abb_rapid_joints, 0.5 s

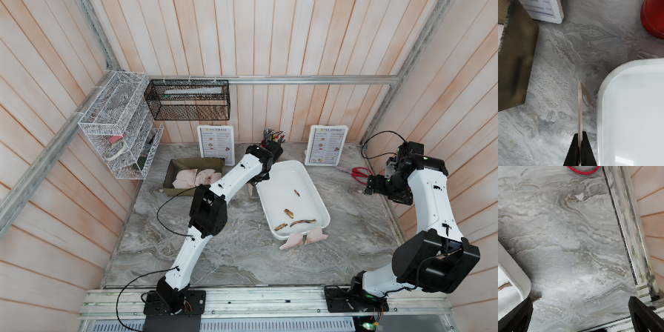R joints -21 87 85 -73 0 0, 294 -415 199, 24 -9 -97, -36 -93 0, 94. L joints -38 138 134 -75 -24 -47, 442 40 110, 38 21 -90, 21 -97 -14, 3. Camera -110 52 879, 63 0 -78, -1 -100 -1
T_ROB_R: MoveAbsJ [-20.7,86.7,85.0,-73.3,0.4,0.3], vmax, fine, tool0;
T_ROB_R: g_MoveTo 94.0;
T_ROB_L: MoveAbsJ [-38.1,138.1,134.0,-75.0,-23.6,-47.1], vmax, fine, tool0;
T_ROB_L: g_MoveTo 3.4;

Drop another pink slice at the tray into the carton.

T_ROB_R: g_MoveTo 94.4;
T_ROB_L: MoveAbsJ [-20.8,115.0,118.0,-66.4,-10.6,-32.7], vmax, fine, tool0;
T_ROB_L: g_MoveTo 0.0;
